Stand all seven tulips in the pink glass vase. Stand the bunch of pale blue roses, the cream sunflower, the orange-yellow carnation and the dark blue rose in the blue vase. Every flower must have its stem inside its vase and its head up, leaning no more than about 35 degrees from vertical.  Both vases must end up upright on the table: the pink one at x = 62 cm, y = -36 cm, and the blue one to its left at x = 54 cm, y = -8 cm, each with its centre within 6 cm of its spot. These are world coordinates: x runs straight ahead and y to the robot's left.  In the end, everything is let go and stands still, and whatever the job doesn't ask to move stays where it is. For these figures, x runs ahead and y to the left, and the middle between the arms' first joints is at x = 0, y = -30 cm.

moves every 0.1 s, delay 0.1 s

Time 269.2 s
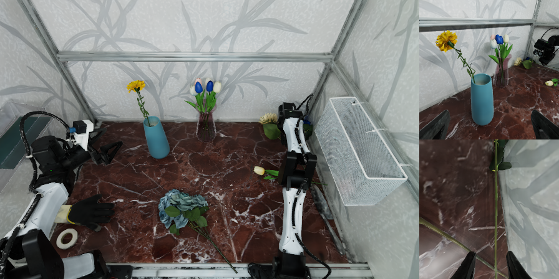C550 R602706410558581508581444481033 L413647375565509576576498435095

hold
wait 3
R501502499
R504503499
R510509498
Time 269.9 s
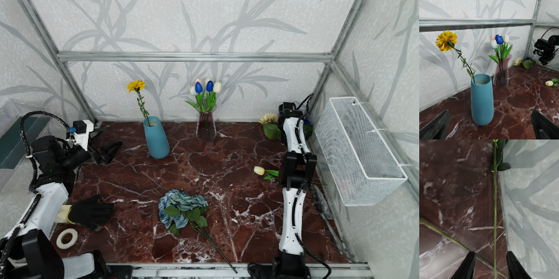C550 R602707409558581508581444481033 L413647375565509576576498435095

R516511498
R515506499
R514502502
R511498506504498500500
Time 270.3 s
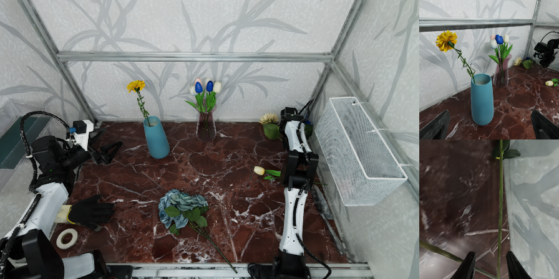C550 R607713407558581504581444482033 L413647375565509576576498435095

R508501506503497500500
R507501505503498500500
R505499504503498500500
R505499504
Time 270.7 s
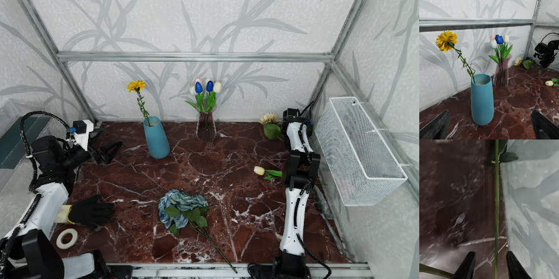C550 R609715408558581506580443482033 L413647375565509576576498435095

R505500503
R506499504
R507501503
R506501502
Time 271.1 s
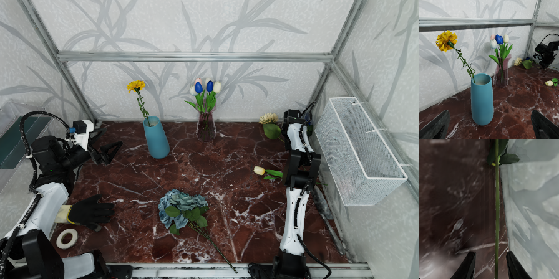C550 R610716409559581507580443481033 L413647375565509575576498435095

R504501501
R502502501
hold
hold
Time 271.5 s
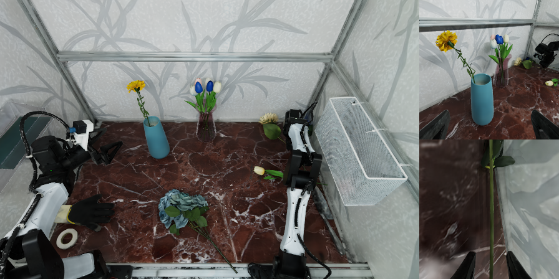C550 R611716409559580508580443481033 L413647375565509575576498435095

hold
hold
hold
R500498501
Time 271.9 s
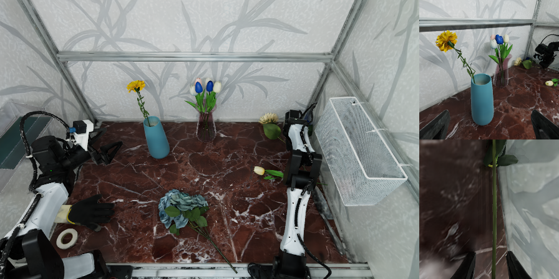C550 R611717409558581507580443482033 L413647375565509575576498435095

R500496501
R499495501
R499495501
R499495501
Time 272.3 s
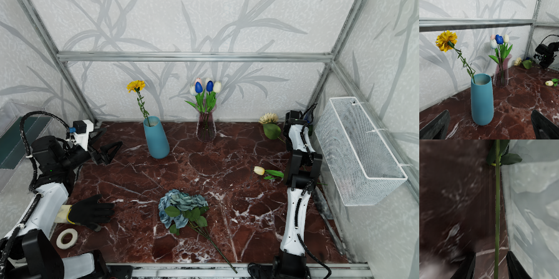C550 R611718409558581508581444482033 L413647375565509575576498435095

R500495501
R500496501
R500498500
hold
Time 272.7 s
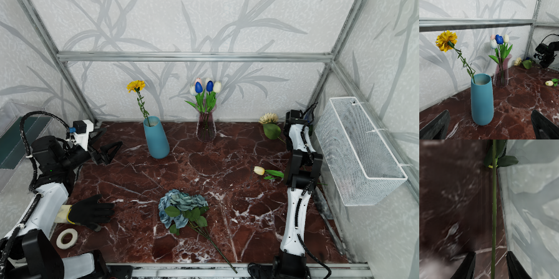C550 R611717409558581508581444482033 L413647375565509575576498435095

hold
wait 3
R499500500499500500468
R500500500499500500468
R500500500500500500487
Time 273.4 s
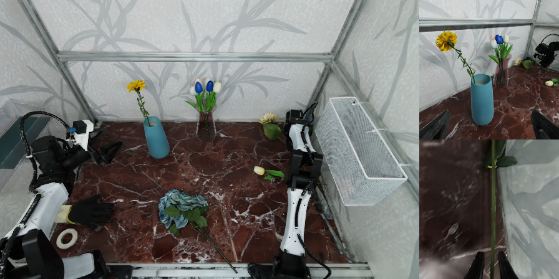C550 R611716409558581508581444482004 L413647375565509575576498435095

hold
R500502501
R500502501
R499500501
R499498501502500499498
R496493501505500498498
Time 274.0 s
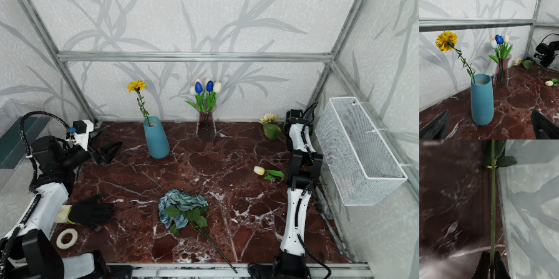C550 R611716409558581508581444482004 L413647375565509575576498435095

R495488500508500497498
R492478498514501495498
R490471499520501493498
R483461502523501491498
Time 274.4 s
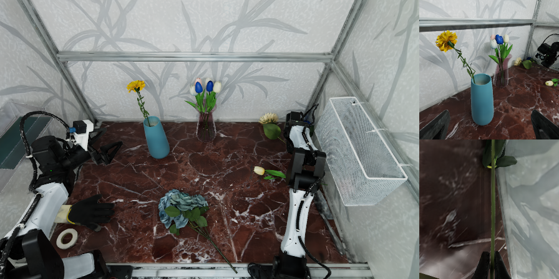C550 R609714404559580512580444479004 L413647375565509575576498435095

R479453507526501490498
R474448508525502490498
R472448505522502491498
R482463504516503493498
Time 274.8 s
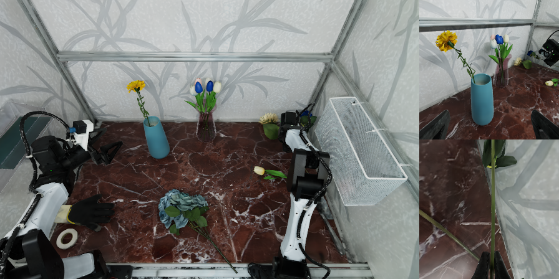C550 R600701404564571529577444469004 L413647375565509575576498435095

R493479503510503495498
R502494502506504497498
R505503499502504498498
R505503498501504498498
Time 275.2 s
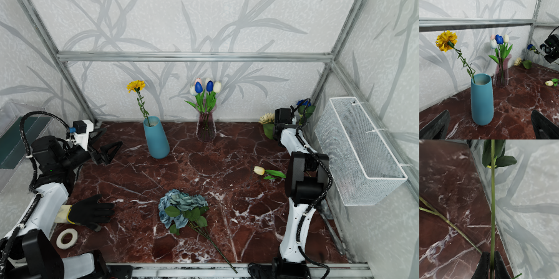C550 R597694405566567535575444465004 L413647375565509575576498435095

R505503499501503498498
R504503499501503498498
R503504499
R502504500
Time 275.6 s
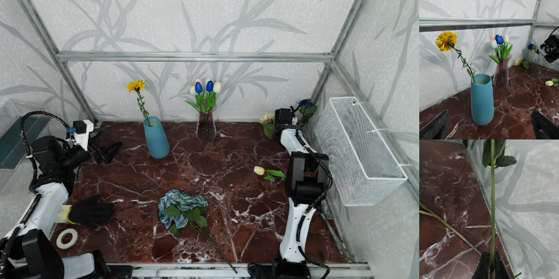C550 R598694405568565534573444462004 L413647375565509575576498435095

R501504500
R500504500
R500504500
R500504500
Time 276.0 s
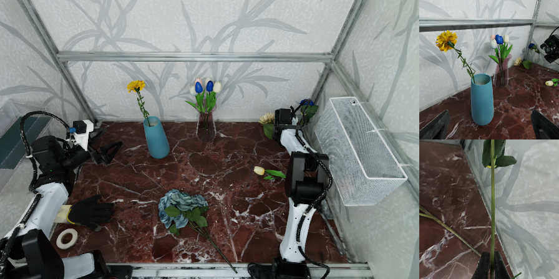C550 R598694405568565534573443461003 L413647375565509575576498435095

R499504500
R499504500
R500504500
R500504500
R495501499500498501498
R491497498501497502498
R477487494504493505498
R466473493509489507498
R451455492515484510498
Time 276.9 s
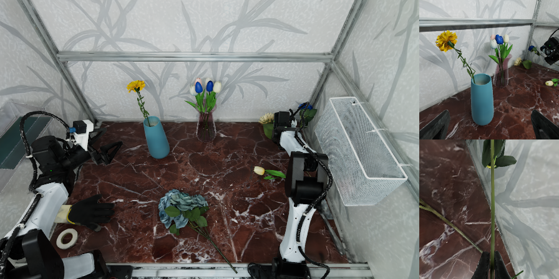C550 R596699401566568532575444465003 L413647375565509575576498435095

R439436496521481512498
R452442504519485510498
R451445503518484511498
R448454499517483512498
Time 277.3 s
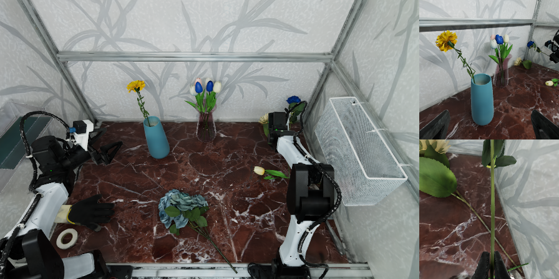C550 R581684400554566552584455469003 L413647375565509575576498435095

R439455493516480514498
R432445493519478515498
R448450499517483512498
R450451499517484513498
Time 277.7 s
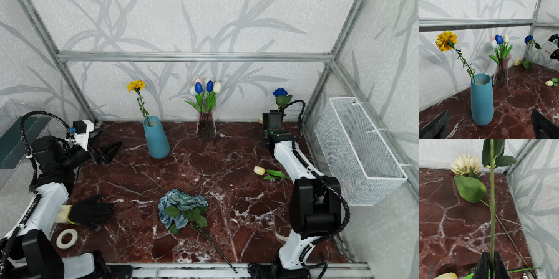C550 R565674397537564567592468479003 L413647375565509575576498435095

R447453497516483513498
R438451494517480514498
R430443493520478515498
R430437494521478516498
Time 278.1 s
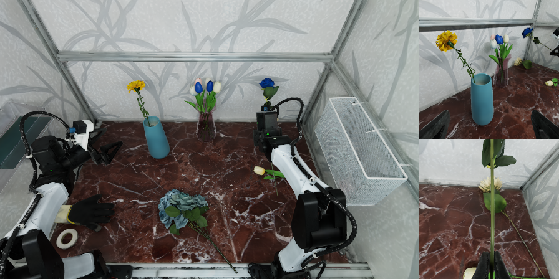C550 R550666395520559578597479491003 L413647375565509575576498435095

R432437494521478517498
R433438494521478517498
R432437493521478517498
R450448494517483513498
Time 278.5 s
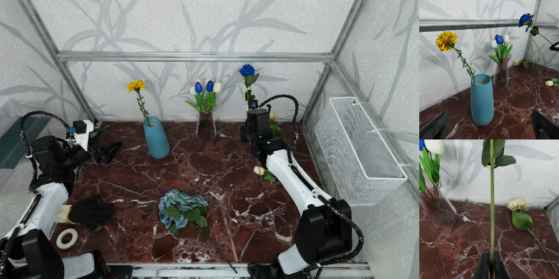C550 R531654395498548588599492507003 L413647375565509575576498435095

R451445493518483513498
R449439493519482514498
R440431492522479516498
R450437492519482514498
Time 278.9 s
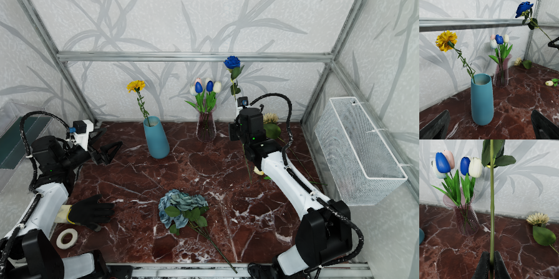C550 R518647394482539591598499519003 L413647375565509575576498435095

R450433492520482515498
R448431493521481515498
R457441493518484513498
R450442493518482513498
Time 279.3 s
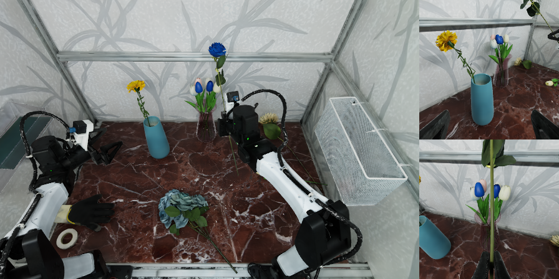C550 R505635394466523591594506533003 L413647375565509575576498435095

R446443493518481513498
R437438492520478515498
R451446490517482512498
R453444488518482513498
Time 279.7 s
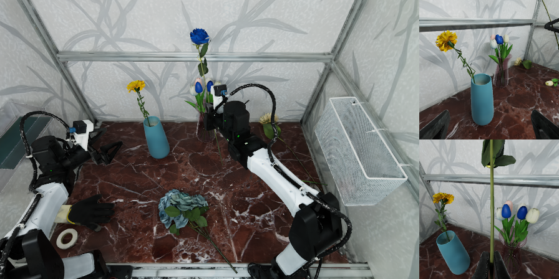C550 R490627394451510587587511548003 L413647375565509575576498435095

R451440488519481514498
R442433488521478516498
R454445486517482512498
R455447484517481512498
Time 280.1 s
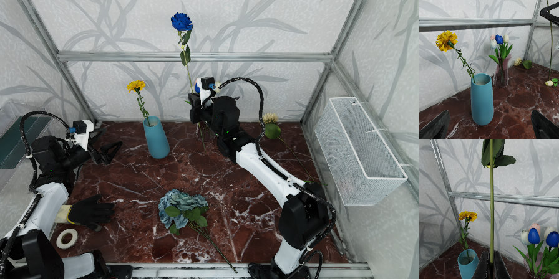C550 R475617395440493579578513561003 L413647375565509575576498435095

R454444483518481512498
R446437483521478515498
R444443483521478514498
R449451483520480513498
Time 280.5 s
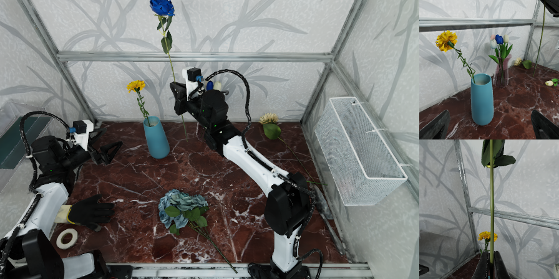C550 R461606396430476568567512573003 L413647375565509575576498435095

R464461484516485510498
R472472491516489511498
R477478495516491511498
R479482499517493511498
